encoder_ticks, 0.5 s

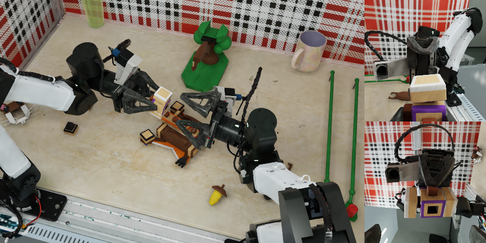R joints 27 61 18 56 -54 101, 189 -57 258, 15 98 12, 1 12 -99, 94. L joints -29 84 37 57 73 -12, 205 9 257, -20 -98 5, -98 21 5, 42. Camera -397 -216 952, 62 17 -77, 27 -96 0
2350,2744,2253,2683,1434,3198,94,1721,3002,2464,2698,2874,1906,42

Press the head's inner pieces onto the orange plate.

2355,2753,2236,2758,1456,3227,94,1724,3001,2466,2777,2852,1861,0
